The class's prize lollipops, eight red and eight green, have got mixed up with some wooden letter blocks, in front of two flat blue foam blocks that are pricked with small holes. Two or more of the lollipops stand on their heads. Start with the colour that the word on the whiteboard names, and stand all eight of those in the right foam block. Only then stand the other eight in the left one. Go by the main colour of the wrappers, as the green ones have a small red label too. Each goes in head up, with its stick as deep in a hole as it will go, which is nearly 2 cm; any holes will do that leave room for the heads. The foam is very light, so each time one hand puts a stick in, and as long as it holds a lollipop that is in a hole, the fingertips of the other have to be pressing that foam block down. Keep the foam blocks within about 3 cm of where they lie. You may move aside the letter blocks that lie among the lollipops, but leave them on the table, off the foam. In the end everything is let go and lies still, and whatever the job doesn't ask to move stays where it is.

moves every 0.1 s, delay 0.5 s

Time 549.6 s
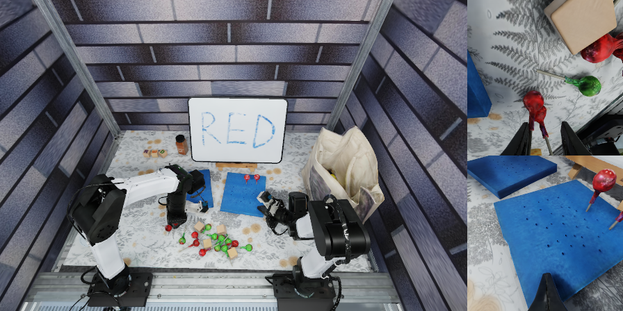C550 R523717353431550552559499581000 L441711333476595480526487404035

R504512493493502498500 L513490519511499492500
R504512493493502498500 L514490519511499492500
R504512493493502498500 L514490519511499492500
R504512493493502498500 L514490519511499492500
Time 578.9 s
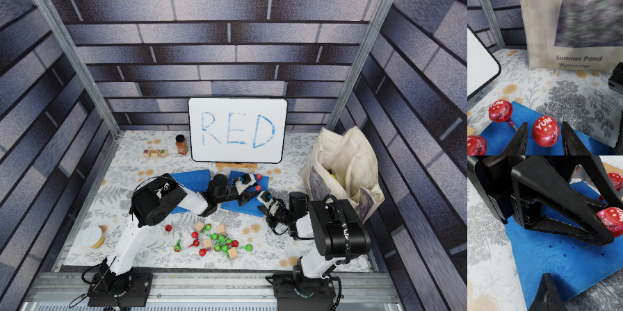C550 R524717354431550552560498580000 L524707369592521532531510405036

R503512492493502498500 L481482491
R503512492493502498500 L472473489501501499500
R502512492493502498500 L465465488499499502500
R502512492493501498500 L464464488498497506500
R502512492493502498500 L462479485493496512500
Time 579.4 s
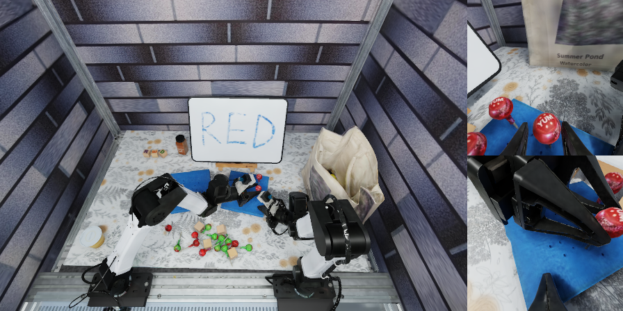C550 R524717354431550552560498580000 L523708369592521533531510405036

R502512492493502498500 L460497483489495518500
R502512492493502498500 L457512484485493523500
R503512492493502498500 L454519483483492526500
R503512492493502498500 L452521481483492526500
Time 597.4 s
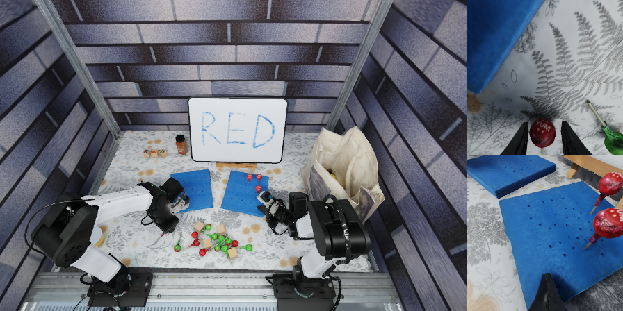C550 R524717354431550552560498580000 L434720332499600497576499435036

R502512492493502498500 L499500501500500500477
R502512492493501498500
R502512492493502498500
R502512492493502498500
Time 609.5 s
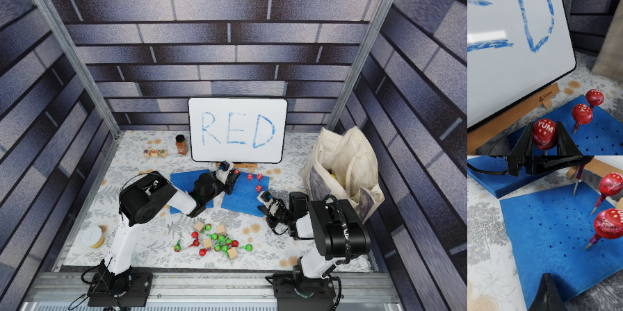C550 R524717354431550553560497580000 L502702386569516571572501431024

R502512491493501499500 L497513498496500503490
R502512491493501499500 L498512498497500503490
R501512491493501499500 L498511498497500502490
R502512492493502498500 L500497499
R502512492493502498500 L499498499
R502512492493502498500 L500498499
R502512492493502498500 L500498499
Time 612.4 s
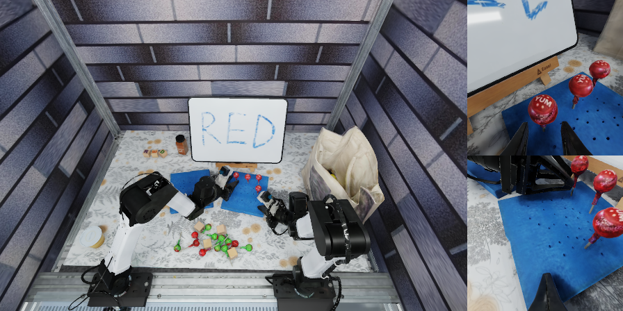C550 R524717354431550553560498580000 L498711382567528568571500430035

R502512492493502498500 L478498458487494510500
R502512492493501498500 L482501471491494508500
R502512491493501498500 L481504471490494509500
R502512492493502498500 L478509467489493510500
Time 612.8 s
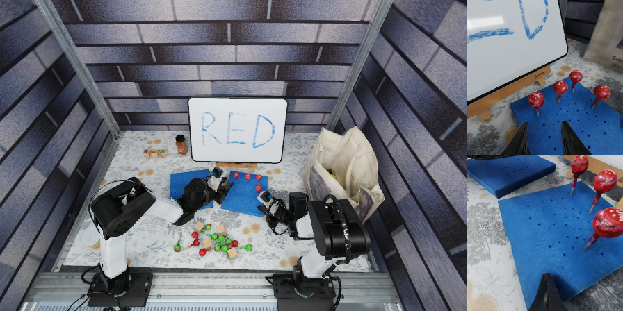C550 R524717354431550553560498580000 L493698372567528569572500431035

R502512491493501498500 L476509458487493511500
R502512492493502498500 L481504469491494508500
R502512492493502498500 L479506471491493508500
R502512491493501498500 L475512468489493510500
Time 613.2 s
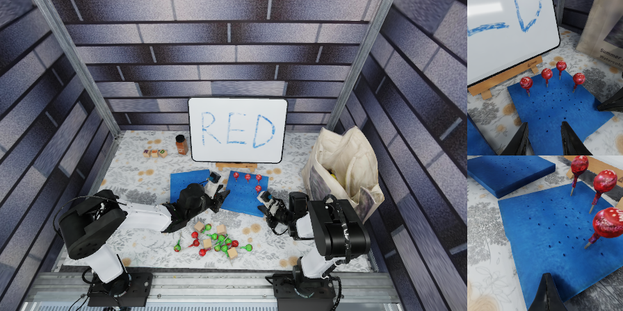C550 R524717354431550553560498580000 L490694360563538567574498432035

R502512492493502498500 L474512458488493511500
R502512492493502498500 L479507470492494508500
R502512492493502498500 L476511470492493509500
R503512492493502498500 L474515469490493511500
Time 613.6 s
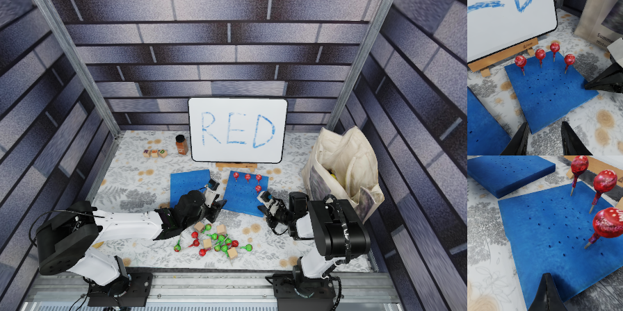C550 R524717354431550553560498580000 L486694349558550565576497435036

R503512492493502498500 L474514461489493511500
R502512492493502498500 L479508472493494508500
R502512491493501498500 L479508474493493508500
R502512492493502498500 L478508472493492508500
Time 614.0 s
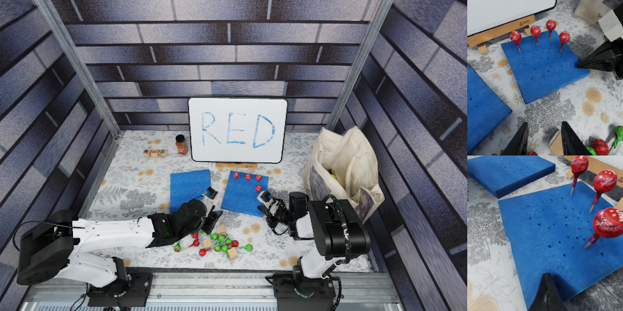C550 R524717354431550553560498580000 L483696338552561560578496437036

R502512492493502498500 L479508465492493508500
R502512492493502498500 L484502476494493505500
R503512492493502498500 L484502482495492505500
R503512492493502498500 L485502484496493504500
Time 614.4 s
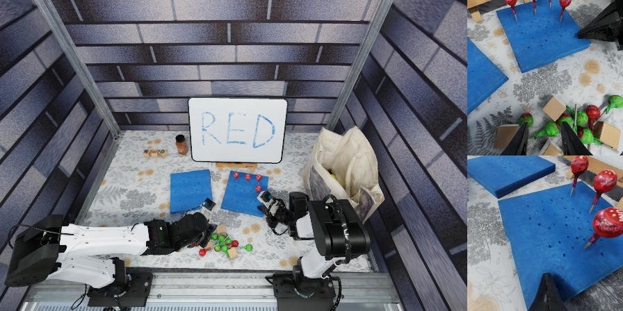C550 R524717354431550553560498580000 L478701327544572554580497440036

R502512492493502498500 L487503482497494504500
R502512491493501498500 L488503484497495504500
R502512492493502498500 L489502489498495504500
R502512492493502498500 L491501493499496503500
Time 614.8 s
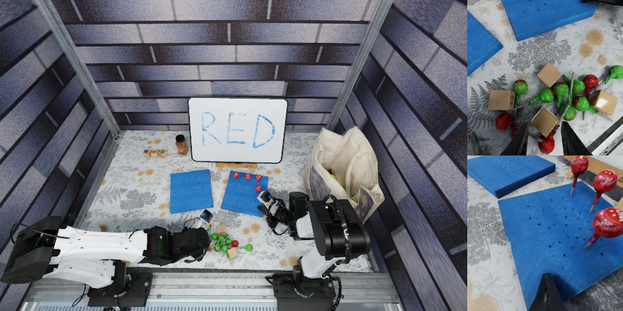C550 R524717354431550553560498580000 L473705317536580548582498442036

R502512491493501498500 L493501494500497503500
R503512492493502498500 L493502495500497503500
R502512492492502498500 L494502495500498503500
R502512492493501498500 L494501495500498502500
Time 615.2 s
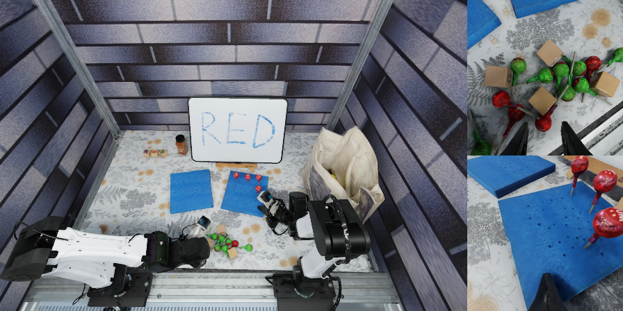C550 R524717354431550553560498580000 L470707310531585544584498445036

R502512491493501498500 L495501494500498502500
R502512492493502498500 L496500496
R502512491493501498500 L496500499
R502512492493502498500 L496499501
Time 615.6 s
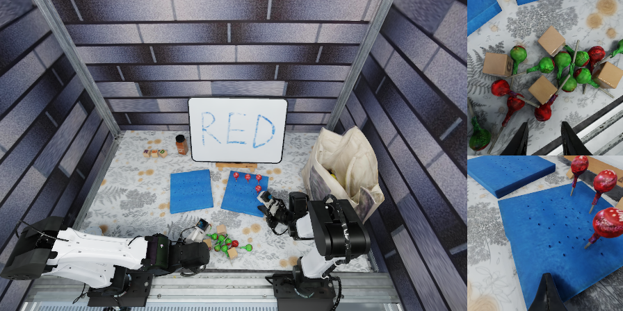C550 R524717354431550553560498580000 L469708308528586542585498447036

R502512492493502498500 L497499501
R502512491493501498500 L497499501
R502512492493502498500 L497499501
R502512492493502498500 L498498501
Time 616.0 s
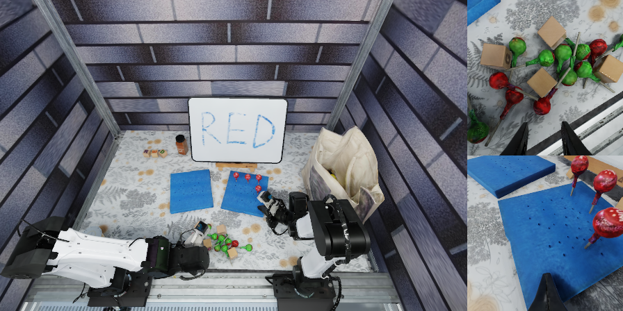C550 R524717354431550553560498580000 L468709306527587541586498448036

R502512491493502498500 L499498502
R503512492493502498500 L499498502
R503512492493502498500 L500498502
R502512492493502498500 L501498501
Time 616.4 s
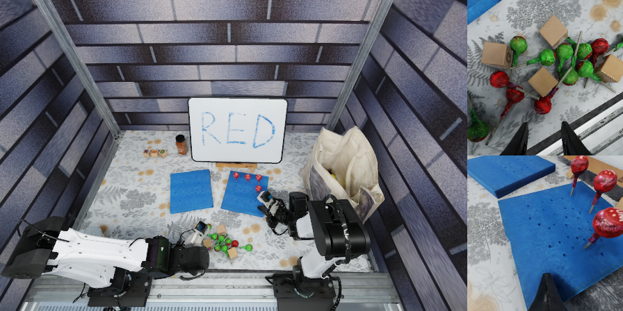C550 R524717354431550553560498580000 L468709306526587541586498449036

R502512491493501498500
R502512492493502498500
R502512492493502498500
R502512491493501498500
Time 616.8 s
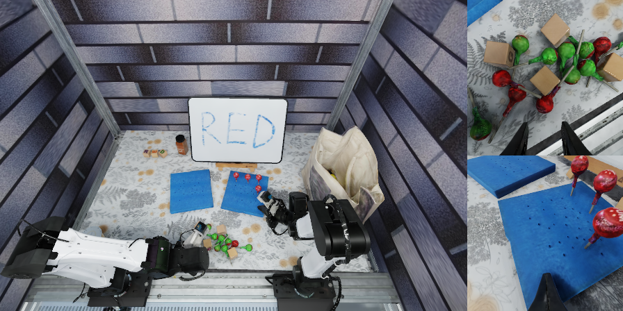C550 R524717354431550553560498580000 L467709306525587542586500449036

R503512492493502498500
R502512492493502498500 L501510503
R502512491493501498500 L503517505
R502512492493502498500 L503519505
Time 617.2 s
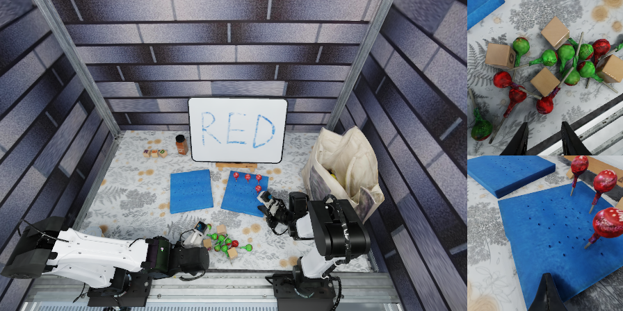C550 R524717354431550553560498580000 L467709306525587542586500449036

R502512492493502498500 L501521505
R502512491493501498500 L500519506
R502512492493502498500 L500518506
R502512492493502498500 L500517505
R502512492493502498500 L500516504
R503512492493502498500 L499515504
R503512492493502498500 L498515504
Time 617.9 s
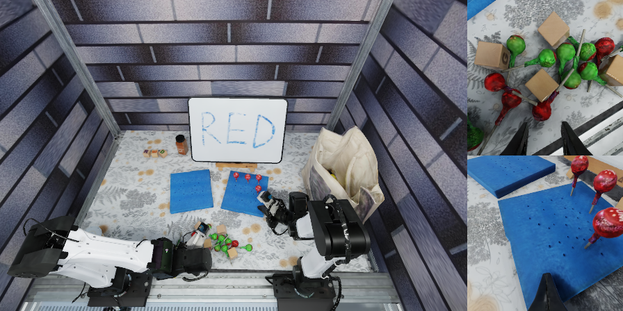C550 R524717354431550553560498580000 L469712307525587543586500449036

R502512492493502498500 L498516503
R502512491493501498500 L498513502
R502512491493502498500 L496511501
R502512492493502498500 L496508501
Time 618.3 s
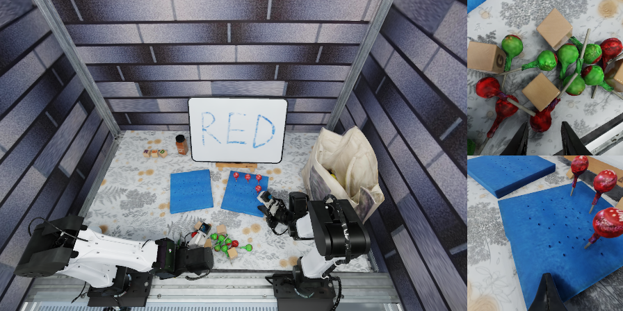C550 R524717354431550553560498580000 L470716308526586543586500450036

R502512491492501498500 L495508500
R503512492493502498500 L495508500
R502512492493502498500 L494508500
R502512491493501498500 L495507500
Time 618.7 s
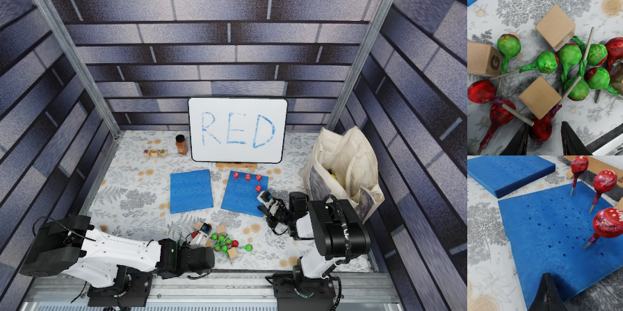C550 R524717354431550553560498580000 L471718309526586544586500450036

R502512492493502498500 L498504499499501501465
R502512492493502498500 L500502499499501501465
R502512492493501498500 L500501499500500500475
R502512492493502498500 L500501500500500500476
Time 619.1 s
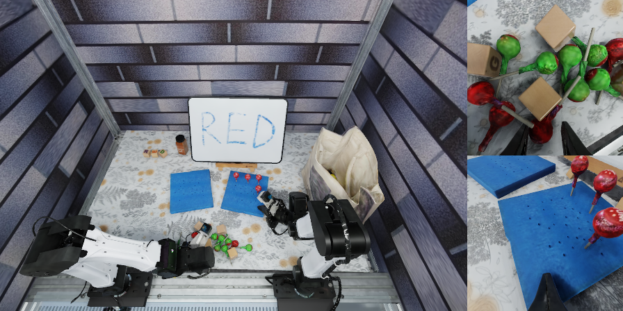C550 R524717354431550552560498580000 L470719309526586544586499450036

R502512492493502498500 L500501500500500500476
R502512491493502498500
R503512492493502498500
R503512492493502498500
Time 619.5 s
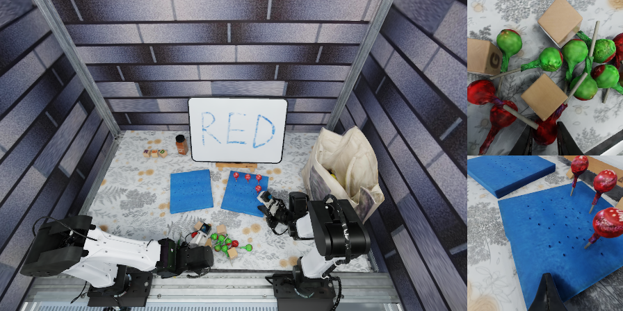C550 R524717354431550552560498580000 L470720309526587543586500449026

R502512492493502498500
R502512492493501498500
R502512492493502498500
R502512492493502498500
R502512492493502498500
R503512492493502498500
R503512492493502498500
R502512492493502498500
R502512491493501499500
R502512492493502498500
R502512491493501498500 L499495500
R502512491493501498500 L500489500
R502512492493502498500 L496474502
R502512491493501499500 L492460504499501501490
R502512492493502498500 L483457511499503502490
R502512491493501498500 L475462517498505503490
R502512491493501498500 L467474517498506506490
R502512492493501498500 L463483516497508509490
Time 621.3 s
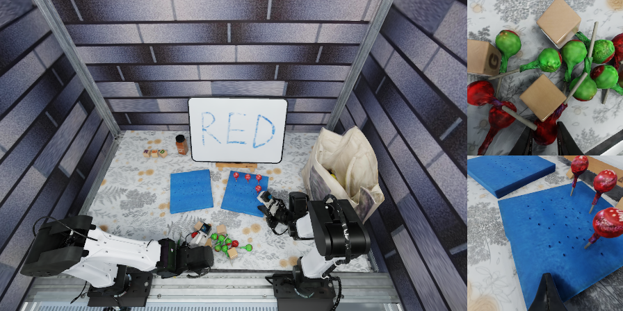C550 R524717354431550553560498580000 L469720309525587543586500449026

R502512491493501498500 L462488515497510509490
R502512491493501498500 L460490515496511510490
R502512491493501498500 L472492508497510507490
R502512491493501499500 L474493507497511506490
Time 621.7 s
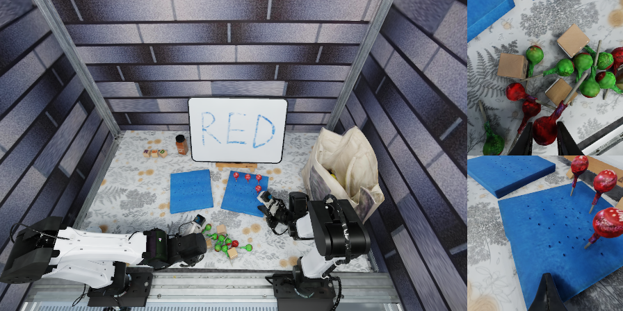C550 R524717354431550553560498580000 L463710314524588541586501449026

R502512491493501498500 L471495510497511506490
R502512491493501498500 L463494516497510507490
R502512491493501498500 L476494509498509505490
R502512491493501499500 L477495508498511505490
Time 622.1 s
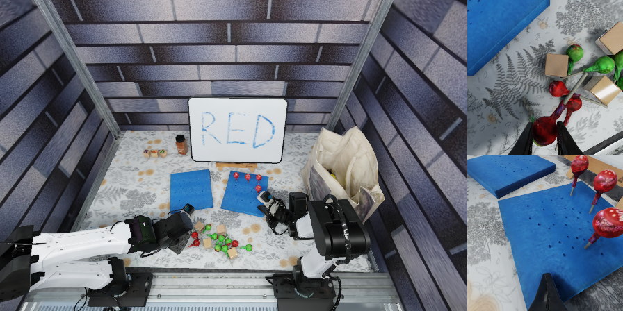C550 R524717354431550553560498580000 L451707321517591538584506446026

R502512491493501499500 L475496511498512504490
R502512491493501498500 L465496518498510505490
R502512491493501498500 L478495511500510504490
R502512491493501498500 L480498510499512504490
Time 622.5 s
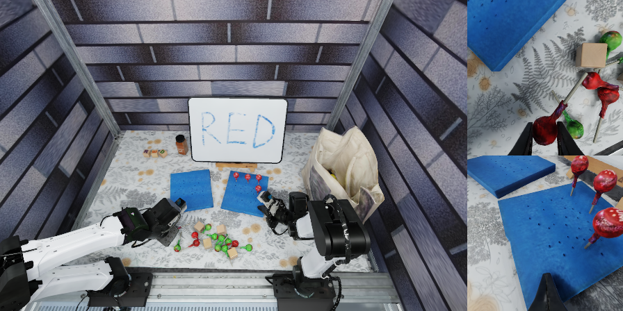C550 R524717354431550553560497580000 L440707326512594533581510443026

R502512491493501498500 L478500512499513504490
R502512491493501499500 L472502516498510505490
R502512491493501499500 L482500513500510503490
R502512492493502498500 L493503511502510501490
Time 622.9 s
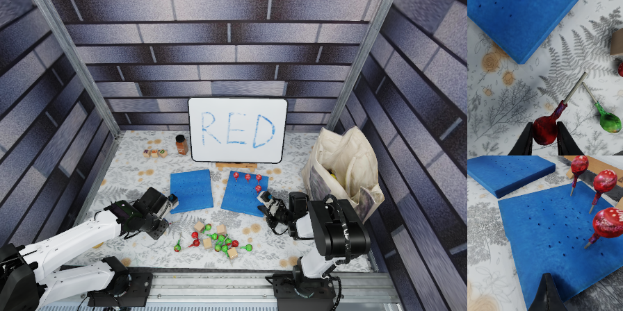C550 R524717354431550553560497580000 L429708330507595529578513439026

R502512491493501498500 L499505511504508499490
R502512491493501499500 L499509510503505499490
R502512491493502499500 L500506510503504499490
R502512491493501499500 L502503511504502498490
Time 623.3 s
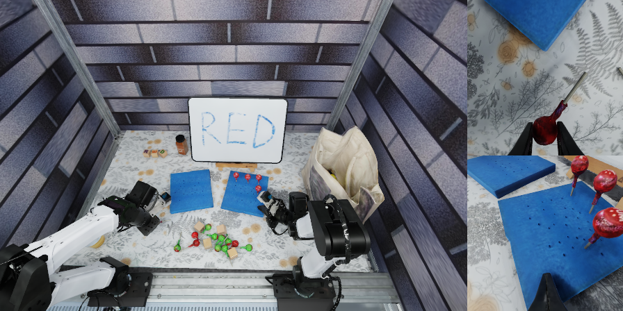C550 R524717354431550553560497580000 L420711333502597524574515434026

R502512492493501498500 L504502511505502498490
R502512491492501498500 L504502509505501498490
R502512491492501499500 L504503508504501498490
R502512491492501499500 L504501508504501498490
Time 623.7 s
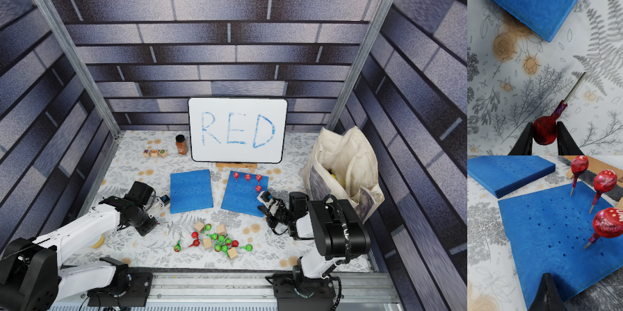C550 R524717354431550553560497580000 L417715334501598522569515429026

R502512491493501498500 L504500509504501498490
R502512491493501499500 L504499508504500498490
R502512491493501499500 L504497508504500498490
R502512491492501498500 L504497507504500498490
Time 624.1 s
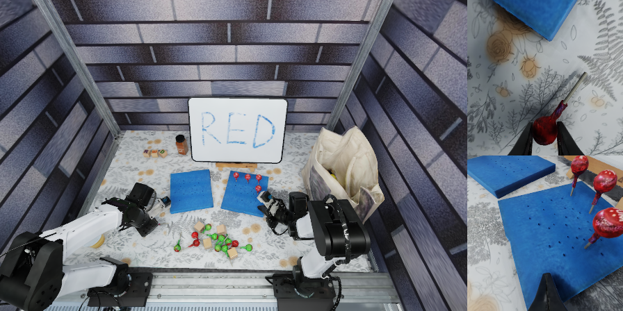C550 R524717354431550553560497580000 L417718334501598522568516428026

R502512491493501499500 L503497506503500498490
R502512491493501499500 L503497505503500498490
R502512491493501499500 L503496505503500498514
R502512491493501498500 L503497505503500498511
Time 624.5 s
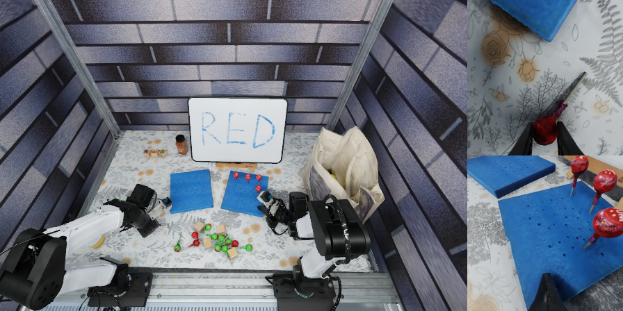C550 R524717354431550553560497580000 L417720335501597523568516428026

R502512491493501498500 L503497504502500498509
R502512491493502499500 L502496504
R502512491493502499500 L502495503
R502512491493501498500 L501496503
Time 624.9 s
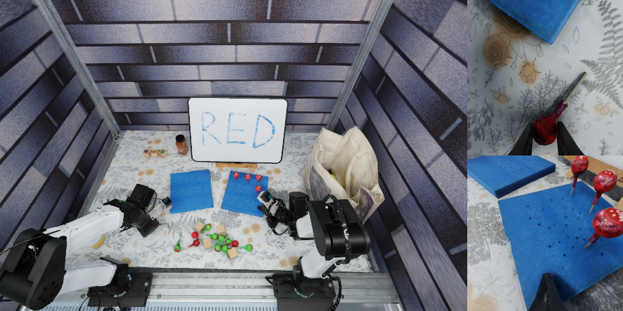C550 R524717354431550553560497580000 L417720335502597524568516428026

R502512492493501498500 L501496503
R502512492492501499500 L501496503
R502512491492501499500 L501496503
R502512491492501499500 L500497503
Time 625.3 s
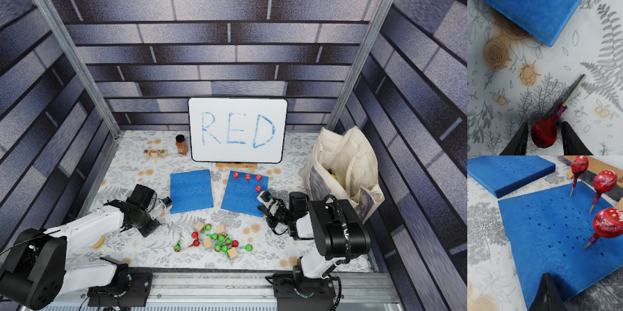C550 R524717354431550553560497580000 L418720336503597524568516428036

R502512491492501499500 L500497502
R502512492492501499500
R502512492492501499500
R502512492492501499500
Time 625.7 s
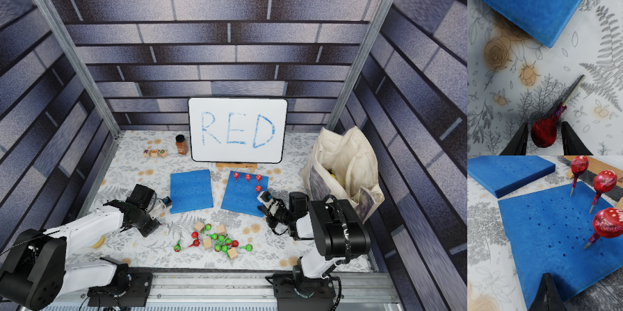C550 R524717354431550553560497580000 L418720336503597525568516428036

R502512491492501499500
R502512491493501499500
R502512491492501499500
R502512491492501499500
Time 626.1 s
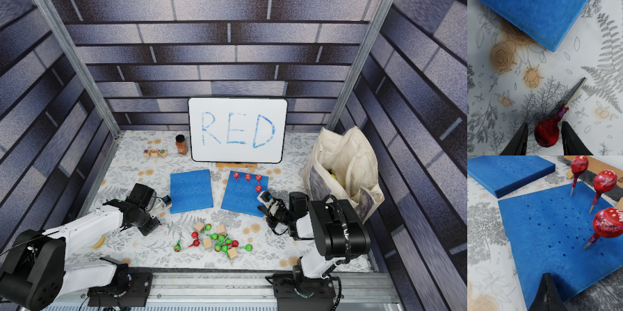C550 R524717354431550553560497580000 L418719337504597526568517429036

R502512492492501499500
R502512491492501499500 L500482497
R502512492493501499500 L500463494
R502512491492501499500 L500465496493499500500
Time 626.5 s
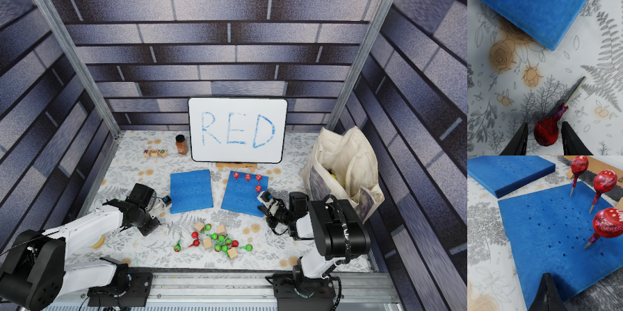C550 R524717354431550553560497580000 L418719336503597525568516429036

R502512491492501499500 L499480494484497500500
R502512491492501499500 L497501490473496501500
R502512492493501499500 L496511487468495502500
R502512491493501499500 L498508486476474499500
R502512491493501499500 L500504487486453497500
R502512491492501499500 L499503486491434497500
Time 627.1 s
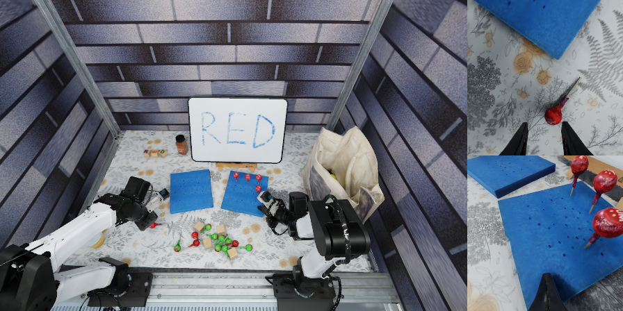C550 R524717354431550553560497580000 L419707339505596529568518429036

R502512491492501499500 L499503489493424498500
R502512491492501499500 L498503492494419498500
R502512492493501499500 L498503493494417499500
R502512491493501499500 L498503494495416499500
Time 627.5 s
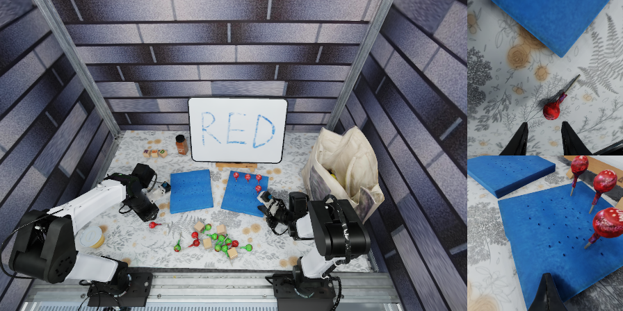C550 R524717354431550553560497580000 L418708340503600505577501436036

R502512491492501499500 L498503494495415499500
R502512491492501499500 L498503494495414500500
R502512491493501499500 L498503494495414500500
R502512491492501499500 L498503494495414500500
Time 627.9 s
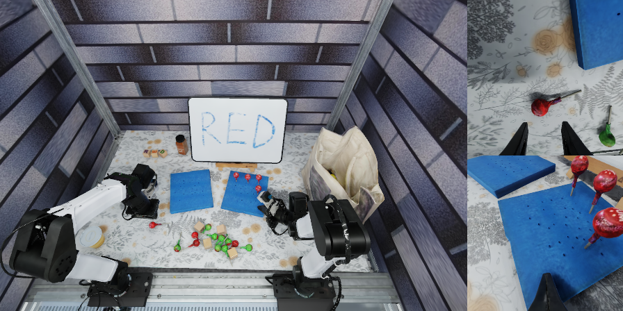C550 R524717354431550553560497580000 L419708338504600503600496498036

R502512491492501499500 L498503494495415500500
R502512492493501499500 L498503494495438500500
R502512492493501499500 L498503494496461501500
R502512492493501499500 L497503494497479501500
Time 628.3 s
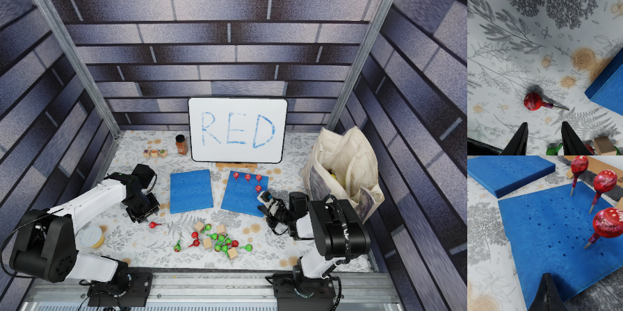C550 R524717354431550553560497580000 L419708338505600503571495570036

R502512492493501499500 L497503494497488502500
R502512491492501499500 L497503494497493502500
R502512491492501499500 L497503494497495502500
R502512492493501499500 L497503494498497502500
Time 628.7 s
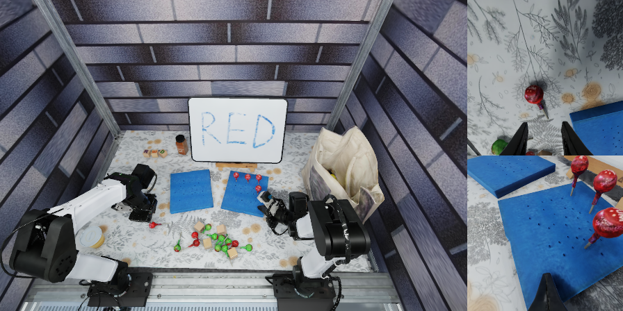C550 R524717354431550553560497580000 L419708338505600503509497600036

R502512491492501499500 L497503494
R502512491492501499500 L497503494
R502512491492501499500 L497503494
R502512491492501499500 L498503495
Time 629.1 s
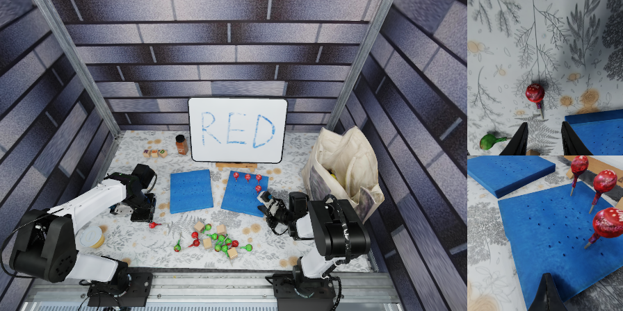C550 R524717354431550553560497580000 L419708338505600503496497600036

R502512491492501499500 L499502496
R502512491492501499500
R502512491492501499500
R502512491492501499500
